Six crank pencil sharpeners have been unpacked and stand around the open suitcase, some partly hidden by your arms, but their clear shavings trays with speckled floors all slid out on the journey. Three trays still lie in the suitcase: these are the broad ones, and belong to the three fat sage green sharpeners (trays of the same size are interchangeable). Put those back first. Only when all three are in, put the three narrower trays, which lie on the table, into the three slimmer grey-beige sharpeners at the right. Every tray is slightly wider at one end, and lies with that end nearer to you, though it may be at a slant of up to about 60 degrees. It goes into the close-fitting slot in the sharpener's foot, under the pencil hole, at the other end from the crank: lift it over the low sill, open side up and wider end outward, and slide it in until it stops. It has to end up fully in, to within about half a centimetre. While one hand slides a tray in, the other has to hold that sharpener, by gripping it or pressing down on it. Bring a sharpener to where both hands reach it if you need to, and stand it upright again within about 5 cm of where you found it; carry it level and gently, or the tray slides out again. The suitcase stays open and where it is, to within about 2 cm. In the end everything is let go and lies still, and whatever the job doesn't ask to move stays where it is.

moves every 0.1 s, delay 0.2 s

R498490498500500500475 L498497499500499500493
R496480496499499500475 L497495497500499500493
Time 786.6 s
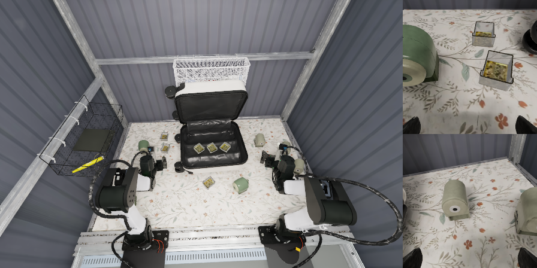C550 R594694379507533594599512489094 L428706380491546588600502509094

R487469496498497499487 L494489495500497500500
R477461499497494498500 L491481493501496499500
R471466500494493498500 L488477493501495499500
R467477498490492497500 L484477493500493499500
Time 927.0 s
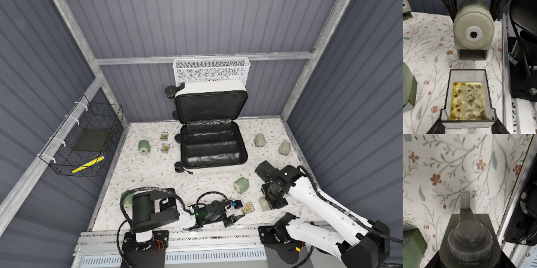C550 R573691312511599503523500403048 L543702305590536524526499404046

R499500504500499500490 L503505501500500499490
R498500507500497500490 L507509502501500497490
R498501506 L512507503501500496490
R499501505 L514501504501500496490
R500501502 L516491504501500494490
L515488504501500494490
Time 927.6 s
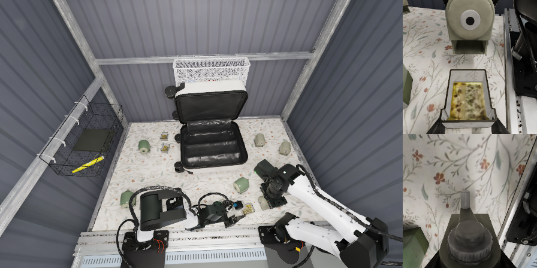C550 R572691313511599503525500403048 L545706305590537524527499404046

L511494503501500496490
L508498503
L508499503
L508498503
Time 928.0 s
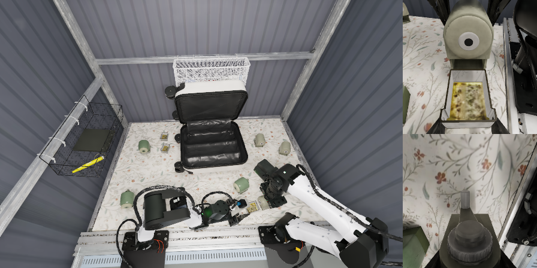C550 R572691313510599503526500403048 L549704306591533525526499404046

L505500502
L502502501
L499505500
L499505500
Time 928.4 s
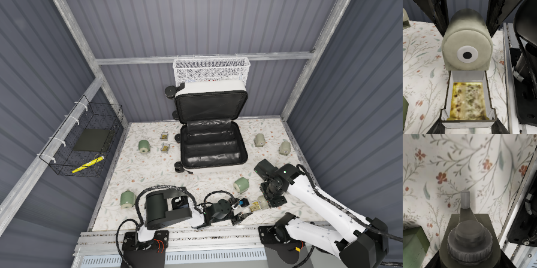C550 R572691313510599503526501403048 L552702307592531525526499404046

L499505500
L499505501
L499504501
L499502500
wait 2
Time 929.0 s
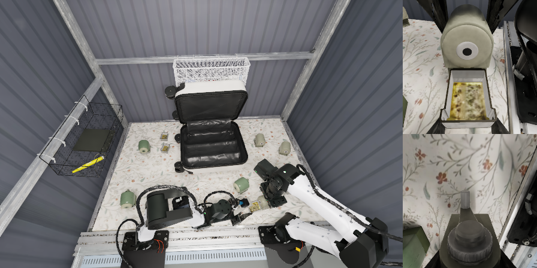C550 R572691313510599503526501403048 L552703307592531525526499404046

L499498500
L499495500
L499492500
L499488500
R500500500 L499483500500500498490
L500478500501500497490
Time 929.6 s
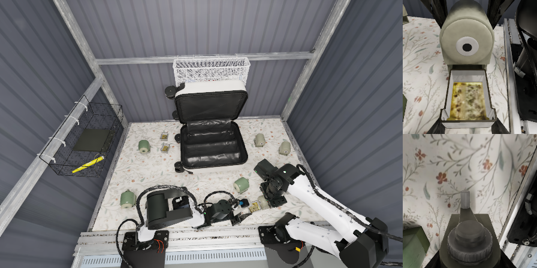C550 R572691313510599503526501403048 L551704307591533525526499404046

L500478500501500496490
L500482500501500497490
L500486500
L500488500
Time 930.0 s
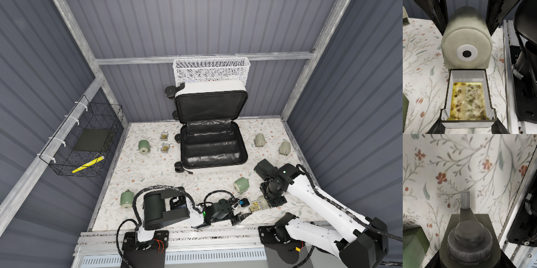C550 R572691313511599503526500403048 L551702307591533524526499404046

L501488500
L503487501
L504489501
L506492502
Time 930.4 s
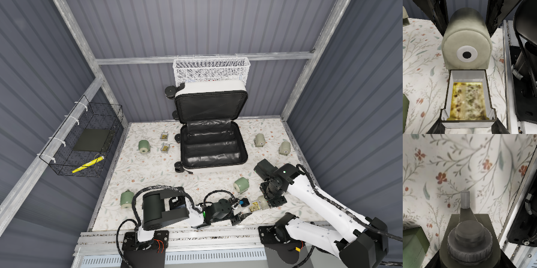C550 R572691313511599503526500403048 L551702307591533524526499404046

L508493502
L510494502
L512495503
R500500499 L513497503500500498490
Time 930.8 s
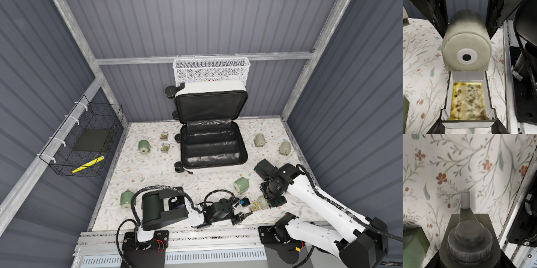C550 R572691313511599503526500403048 L552701307591534524526499404046

R500500498 L514497504500500499490
R499500497 L513498503
R499500497 L514499503500500500490
R499500497 L511499502
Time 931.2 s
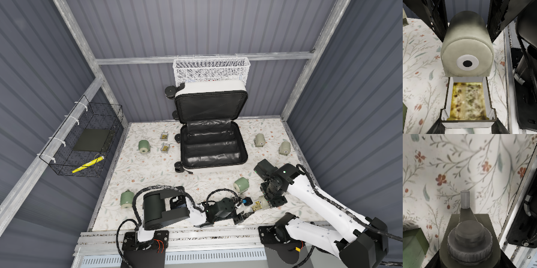C550 R573691313512599503526500403048 L554701308591535524526499404046

R499500497 L510499502
R499500496 L510500503
R499501496 L510500502
R499501497 L511501502
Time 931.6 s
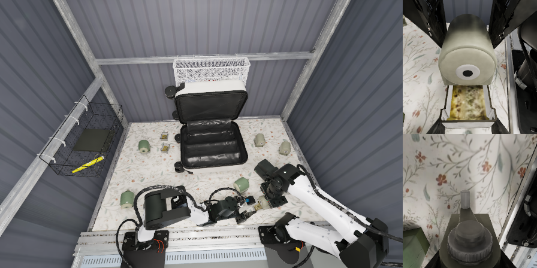C550 R573691313511599504526501403048 L557701308590536524526499404046

R499501498 L512501502
R499501498 L512501503
R499501499 L512501503
R498501500 L511501503
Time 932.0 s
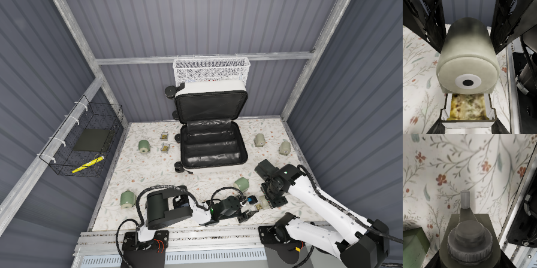C550 R573691313511599504526501403048 L559701309590535524526499404046

R498501501 L511501503
R498501501 L512501503
R498501501 L512501503
R498501501 L510500502
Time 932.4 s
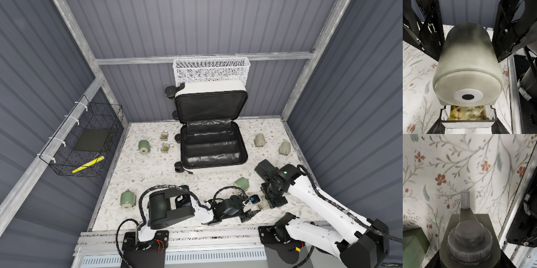C550 R573691313511599504526501403048 L562701310590536524526499404046

R498501501 L507501501
R499501501 L505501501
R499500501 L505501501
L505501501
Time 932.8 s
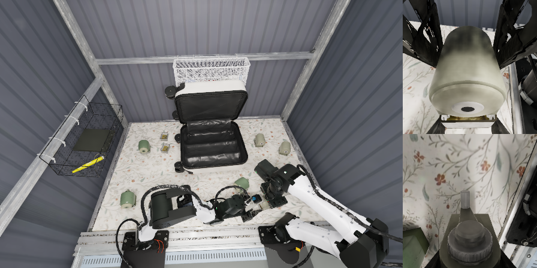C550 R573691313511599503525500403048 L563701310590536524526499404046

L505500501
L504500501
L502500500
R498500501
R498500501
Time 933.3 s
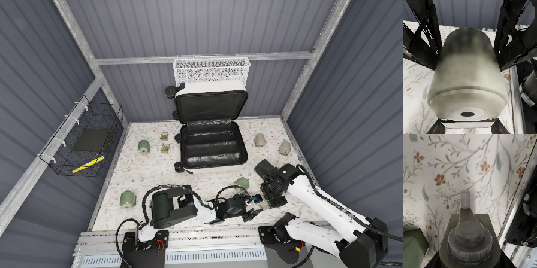C550 R573691313512599503525500403048 L564701310590535524526499404046

R498500501
R498500501
R498500501
R498500501
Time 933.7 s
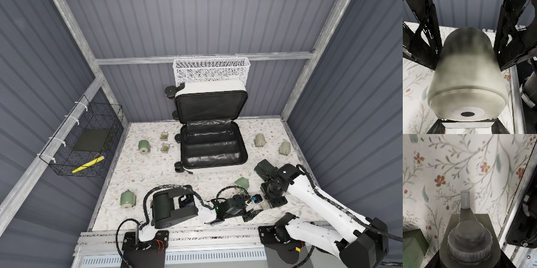C550 R573691313512599503526500403048 L564701310591535524526499404046

hold
L500500500500500499526
L500500500500500500526
L500500500500500500517
R504499499 L499503500
R504499499 L489499499
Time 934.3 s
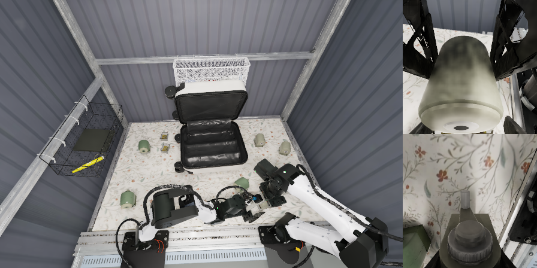C550 R571692313509600503526501403048 L565700310591533524526499404070

R504499499 L479495498500499502500
R504499499 L465490498500497502500
R504499499 L456482499500495501500
R504499499 L455476502500494499500
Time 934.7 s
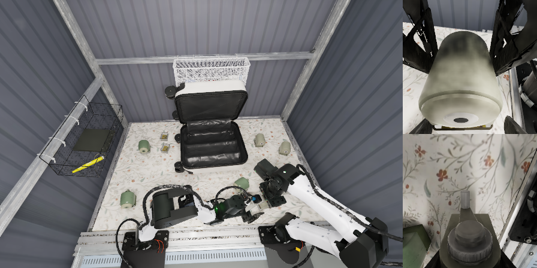C550 R571692313509600503526501403048 L562701310591534524526499404071

R504499500 L454478506500492500500
R504500501500500500490 L451485510499491501500
R504500502 L450490512499490503500
R508500505500498503490 L449494513498489504500
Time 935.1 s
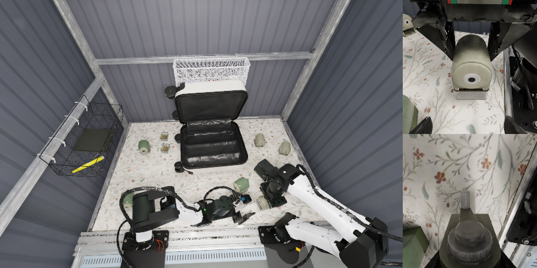C550 R572691313510599503526500403048 L552694308591532526528499404071

R511500507500497504490 L448496513498489504500
R512500509500495505490 L448499513498489505500
R512500512500492506490 L447502515498489505500
R512500515500489506490 L447504515497489506500
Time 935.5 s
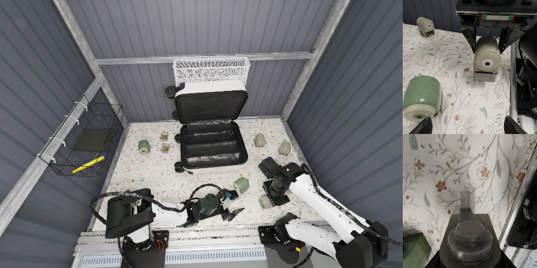C550 R576691314510599502524499403048 L537686311589530534536499407071

R513500519500488507490 L447506515497489506500
R513499522501486506490 L447508515497489507500
R514498526503485506490 L448511515496489507500
R514497527504484505490 L448515515496489508500
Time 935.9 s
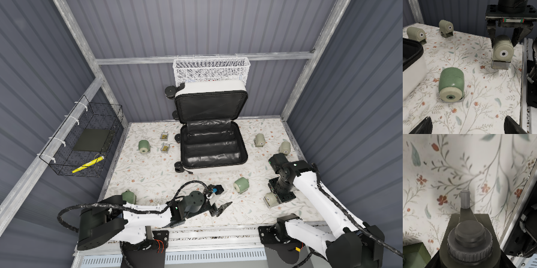C550 R583692317508600498528496404048 L523681316586528543545499411071

R514497528504484505490 L448518515495490508500
R515497529504485504490 L449520514495491509500
R515497530505485504490 L450520513495491509500
R516497530505485504490 L453522511495493509500
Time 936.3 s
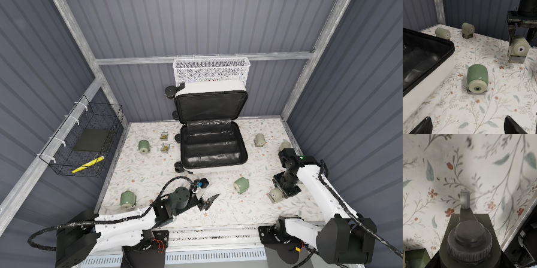C550 R588692322506600497536495407048 L510677321581527552555498416071

R517497530506485503490 L454524511494493509500
R518498530506486503490 L455527512494494509500
R518498530506486502490 L457527512493494508500
R518498531506486502490 L458527511493495508500
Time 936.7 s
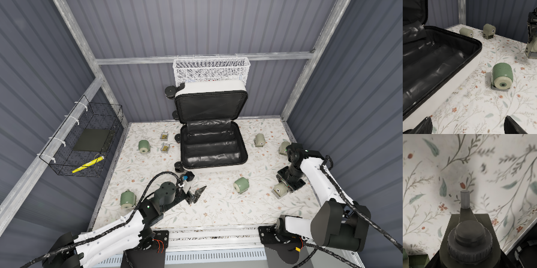C550 R596692329504600497548495412048 L494675329573527563566498425071

R518497531506487502490 L462526510493496507500
R519497531506487502490 L463526511493496506500
R520498531506487501490 L466525512494496505500
R520498531506487501490 L467523513494496504500
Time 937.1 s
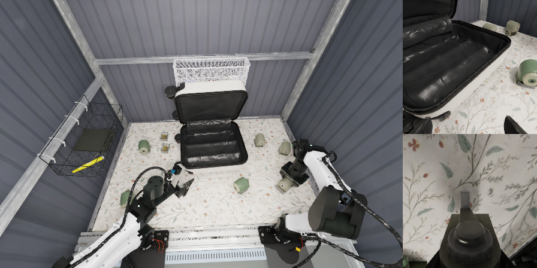C550 R601692335504600497556496417048 L481676336565529570574499432071

R520499530506487501490 L470524514494496503500
R521498531506487501490 L471522516495496502500
R521499530506487501490 L472517518497496501500
R521499531507487500490 L473513522500496500500
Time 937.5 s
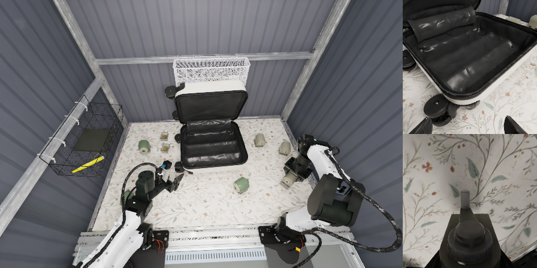C550 R609693342504600498565496425048 L466680345555534576581499442071

R521500530507488500490 L474510524502495500500
R521500530507488500490 L476506526503495500500
R522500531507488500490 L476504529504494500500
R522501531507488500490 L476500532506494501500
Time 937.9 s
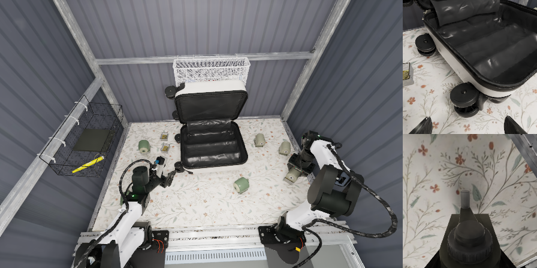C550 R615694348504600499572496431048 L457686352548539579586496449071

R522502531507488500490 L476500535506493501500
R521504531507488500490 L477502536506492501500
R521506530508488500490 L478504536506492501500
R521507530508488499490 L477505537505490501500
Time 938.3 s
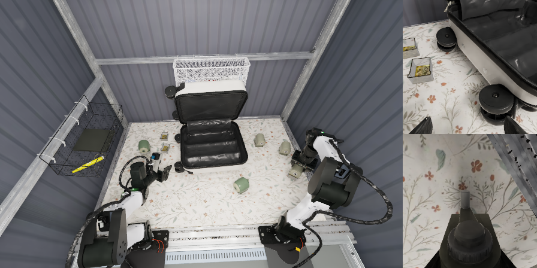C550 R622695355505600500580496440048 L447692362540541582591495458071

R519510528508490499490 L476507538505489501500
R516511526508491500490 L478507536505489500500
R513511524508493500490 L480507532504490500500
R512508522508494500490 L483505526503491500500
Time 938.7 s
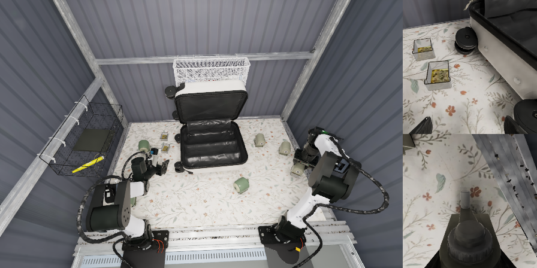C550 R628699360505600502585496447048 L442697372535540585593497463071

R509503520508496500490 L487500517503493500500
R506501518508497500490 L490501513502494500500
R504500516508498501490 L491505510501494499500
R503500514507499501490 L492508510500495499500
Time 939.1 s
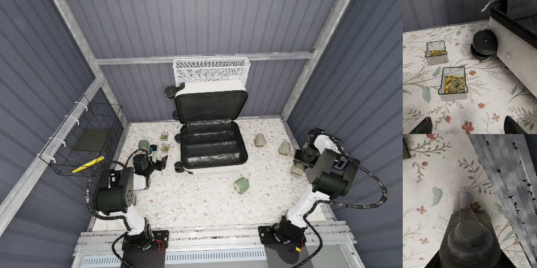C550 R631703362506600503588496452048 L438700381528538588595498470071

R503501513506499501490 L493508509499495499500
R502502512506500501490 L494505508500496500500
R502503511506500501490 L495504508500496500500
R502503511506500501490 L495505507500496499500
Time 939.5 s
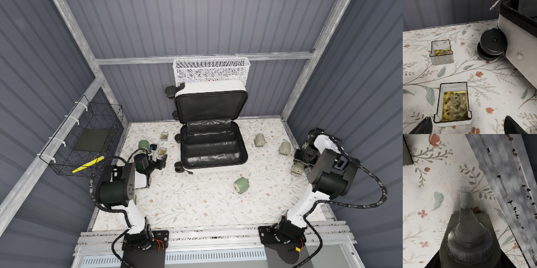C550 R631703363506600504588496453048 L437703384526537589596498473071

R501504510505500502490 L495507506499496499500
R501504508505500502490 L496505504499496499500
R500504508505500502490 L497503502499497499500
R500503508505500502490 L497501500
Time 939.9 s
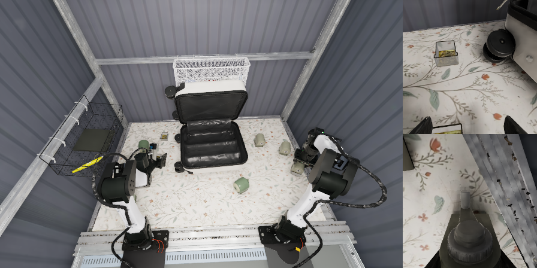C550 R632704364507600505588496453048 L435704387523537590597499476071

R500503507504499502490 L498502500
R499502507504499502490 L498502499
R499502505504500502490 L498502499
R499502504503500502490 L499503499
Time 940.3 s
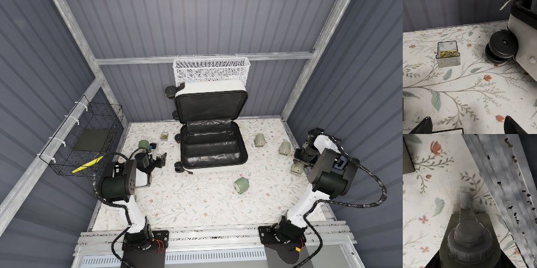C550 R632704365507600507588497453048 L435704387522536590597499477071

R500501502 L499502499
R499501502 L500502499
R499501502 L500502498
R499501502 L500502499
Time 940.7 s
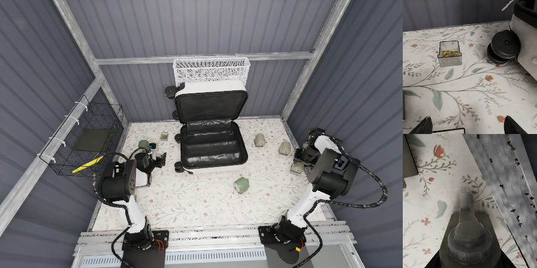C550 R632705366505599509588500453048 L434704387521537591598498478071

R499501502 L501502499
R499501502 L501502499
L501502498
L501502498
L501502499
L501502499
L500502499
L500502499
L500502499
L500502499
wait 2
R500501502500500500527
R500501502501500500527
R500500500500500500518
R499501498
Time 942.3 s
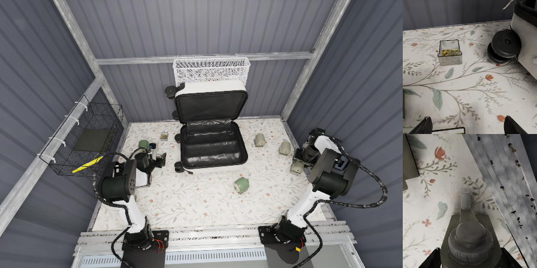C550 R632705366505599510588500453065 L434704387521537590598498478071

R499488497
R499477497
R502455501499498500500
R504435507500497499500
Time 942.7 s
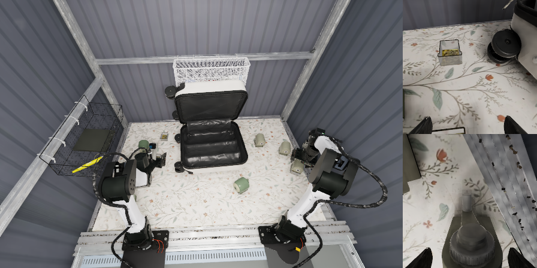C550 R632705366504599510588501453074 L434704387521537590598498478071

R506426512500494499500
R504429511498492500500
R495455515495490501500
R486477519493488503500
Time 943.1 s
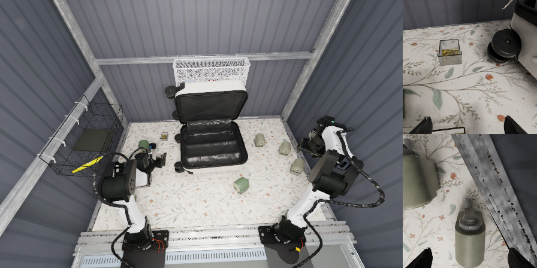C550 R635684373508598516590500455074 L434704387521537590598498478071

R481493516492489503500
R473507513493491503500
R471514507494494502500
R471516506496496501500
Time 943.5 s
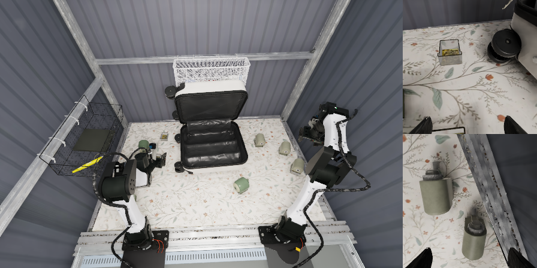C550 R635676381506599516593500463074 L434704387521537590598498478071

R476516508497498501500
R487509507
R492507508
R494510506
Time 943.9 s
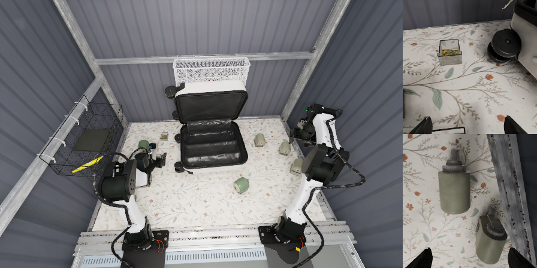C550 R625682384502599510596501470074 L434704387521537590598498478071

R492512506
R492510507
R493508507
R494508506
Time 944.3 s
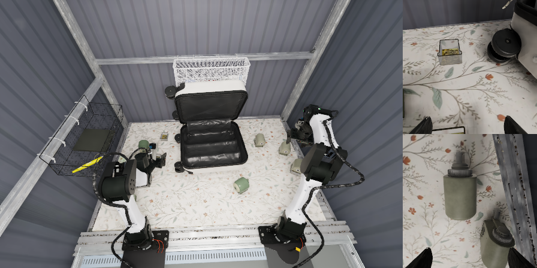C550 R624684385502599510595501470074 L434705387521537590598498478071

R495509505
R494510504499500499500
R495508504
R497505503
